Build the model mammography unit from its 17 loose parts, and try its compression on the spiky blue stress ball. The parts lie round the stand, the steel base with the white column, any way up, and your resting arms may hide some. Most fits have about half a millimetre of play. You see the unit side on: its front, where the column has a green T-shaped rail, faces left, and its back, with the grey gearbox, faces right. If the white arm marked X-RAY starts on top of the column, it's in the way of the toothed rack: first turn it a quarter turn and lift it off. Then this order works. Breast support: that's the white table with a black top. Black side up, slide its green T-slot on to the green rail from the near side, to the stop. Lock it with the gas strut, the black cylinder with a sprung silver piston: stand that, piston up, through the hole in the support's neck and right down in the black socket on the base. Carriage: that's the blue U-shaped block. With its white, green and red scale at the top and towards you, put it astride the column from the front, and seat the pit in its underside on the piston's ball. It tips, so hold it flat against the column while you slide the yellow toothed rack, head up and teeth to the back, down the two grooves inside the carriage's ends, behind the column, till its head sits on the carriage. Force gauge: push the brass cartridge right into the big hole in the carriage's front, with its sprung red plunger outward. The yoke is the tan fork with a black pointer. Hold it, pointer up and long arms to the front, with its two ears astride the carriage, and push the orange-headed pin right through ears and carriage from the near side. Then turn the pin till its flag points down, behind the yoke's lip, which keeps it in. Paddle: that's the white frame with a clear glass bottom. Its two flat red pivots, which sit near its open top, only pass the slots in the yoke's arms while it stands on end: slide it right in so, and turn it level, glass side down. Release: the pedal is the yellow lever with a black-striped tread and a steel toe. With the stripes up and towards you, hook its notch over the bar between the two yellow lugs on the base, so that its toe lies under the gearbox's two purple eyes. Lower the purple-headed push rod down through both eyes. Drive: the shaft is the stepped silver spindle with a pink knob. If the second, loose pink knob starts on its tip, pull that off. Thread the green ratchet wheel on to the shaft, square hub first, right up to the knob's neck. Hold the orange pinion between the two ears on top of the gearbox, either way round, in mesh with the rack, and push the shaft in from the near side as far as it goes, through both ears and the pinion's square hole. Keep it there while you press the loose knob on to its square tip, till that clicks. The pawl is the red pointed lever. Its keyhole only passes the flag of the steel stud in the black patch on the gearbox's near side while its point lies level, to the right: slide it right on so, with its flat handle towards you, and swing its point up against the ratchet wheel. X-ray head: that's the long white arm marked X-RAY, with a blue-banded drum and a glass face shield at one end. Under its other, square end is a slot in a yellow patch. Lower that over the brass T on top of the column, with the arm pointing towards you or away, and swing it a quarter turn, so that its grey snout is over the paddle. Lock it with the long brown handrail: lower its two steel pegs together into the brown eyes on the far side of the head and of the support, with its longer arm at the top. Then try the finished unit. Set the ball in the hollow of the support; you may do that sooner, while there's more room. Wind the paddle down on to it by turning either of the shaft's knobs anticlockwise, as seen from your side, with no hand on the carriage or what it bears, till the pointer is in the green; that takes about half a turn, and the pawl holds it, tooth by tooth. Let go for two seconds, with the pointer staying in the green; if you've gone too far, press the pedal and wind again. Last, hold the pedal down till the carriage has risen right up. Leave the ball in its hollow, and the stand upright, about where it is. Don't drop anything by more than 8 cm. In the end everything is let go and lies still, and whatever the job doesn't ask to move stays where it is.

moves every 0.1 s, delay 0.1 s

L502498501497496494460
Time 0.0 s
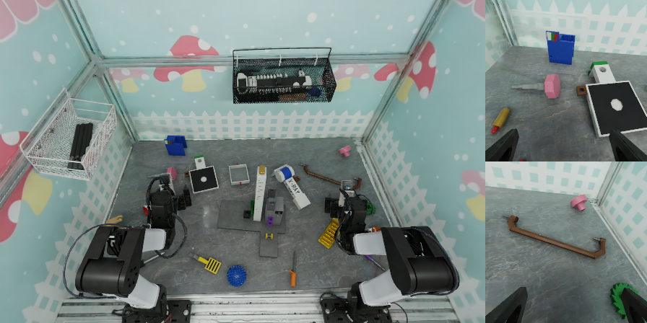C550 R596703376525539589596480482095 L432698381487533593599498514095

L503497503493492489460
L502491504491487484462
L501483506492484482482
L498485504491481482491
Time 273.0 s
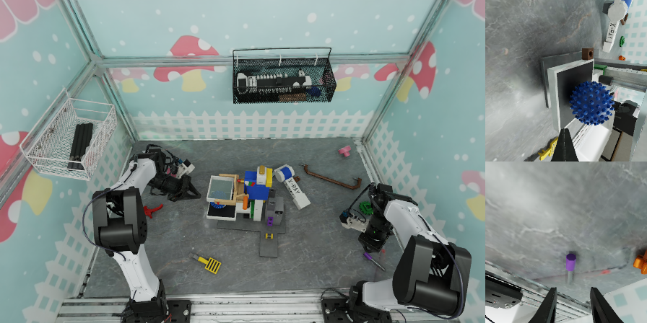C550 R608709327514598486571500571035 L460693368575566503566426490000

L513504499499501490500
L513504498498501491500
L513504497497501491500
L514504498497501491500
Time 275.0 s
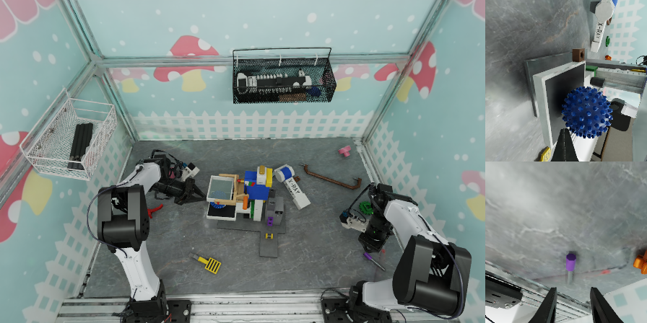C550 R608709327514598486571500571035 L466695367582557501556418492000

L502501500
L505501499
L507501499
L507501499
L505501499501498500500
L504501499
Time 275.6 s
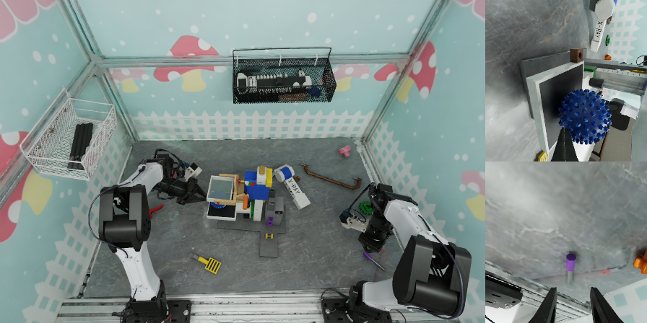C550 R608709327514598486571500571035 L468695367582557500557418492000

L504500498
L505496499503499500500
L505495499503500500500
L505495498504500500500
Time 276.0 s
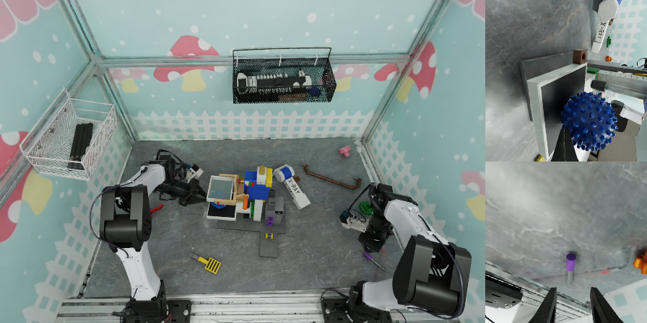C550 R608709327514598486571500571035 L469697367582557500557418495000

L505494498504500500500
L504494498504499500500
L503493498504499500500
L501494499504499500500
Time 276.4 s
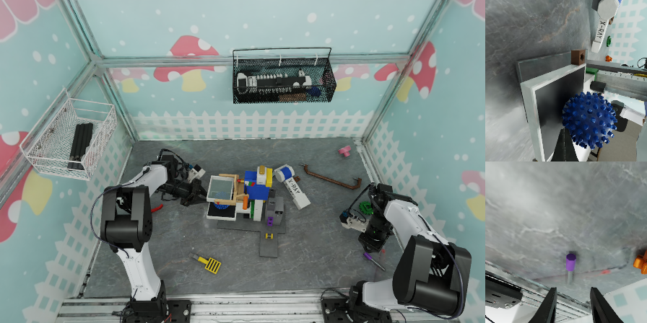C550 R608709327514598486571500571035 L471697367582557500557418495000

L500494499504500500500
L500495499504500500500
L500495498504500500500
L500495499503500500500
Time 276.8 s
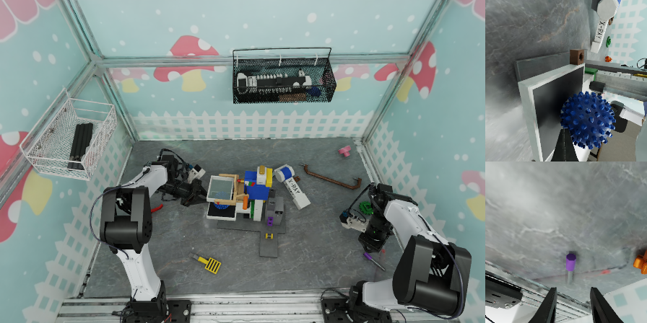C550 R608709327514598486571500571035 L471696367582557500557418494000

L500496500
hold
hold
hold
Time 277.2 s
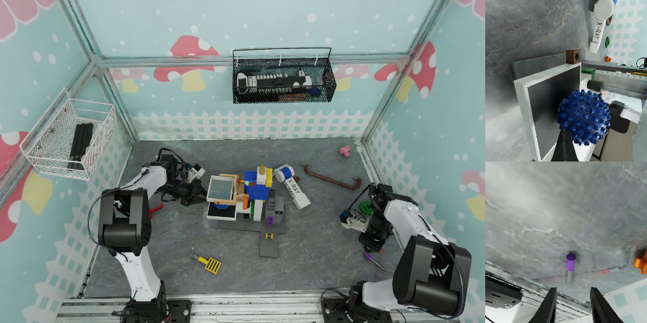C550 R608709327514598486571500571035 L471695367582557502557418493000

R485501498502499503517 L494500500
R470501497504498507517 L488499501
R457501494506497510509 L482499502
R462500495506499510500 L483499503
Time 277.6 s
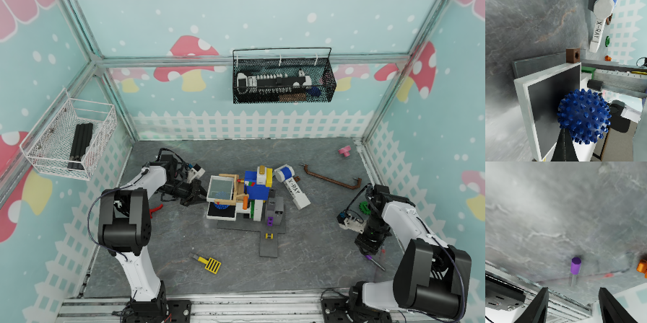C550 R603709327512599488569500573052 L470695366582557502557418492000

R460501494506500511500 L483500503
R457502494506500512500 L484502501
R451503493506499513500 L482504500
R462502495505501511500 L485505501
